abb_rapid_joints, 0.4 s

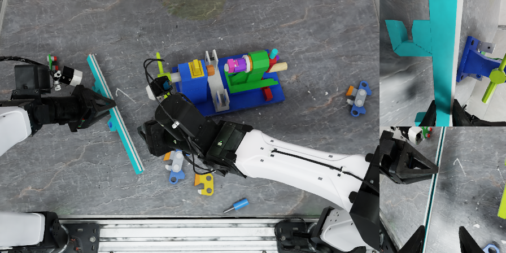R joints 59 95 57 -5 0 36, 234 84 121, 37 63 -68, 48 -76 -44, 44. L joints 2 88 38 -16 45 -36, 306 194 68, 32 -71 -63, 32 -55 77, 20. Camera 3 6 815, 32 -1 -95, -1 -100 1
T_ROB_R: MoveAbsJ [59.2,95.3,57.2,-4.6,-0.1,36.3], vmax, fine, tool0;
T_ROB_R: g_MoveTo 44.1;
T_ROB_L: MoveAbsJ [1.7,88.1,38.3,-16.5,45.2,-35.8], vmax, fine, tool0;
T_ROB_L: g_MoveTo 20.5;

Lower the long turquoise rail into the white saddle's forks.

T_ROB_R: MoveAbsJ [61.7,96.2,56.0,0.4,6.3,42.8], vmax, fine, tool0;
T_ROB_L: MoveAbsJ [-2.0,84.8,34.4,-1.7,48.4,-46.6], vmax, fine, tool0;
T_ROB_L: g_MoveTo 0.0;
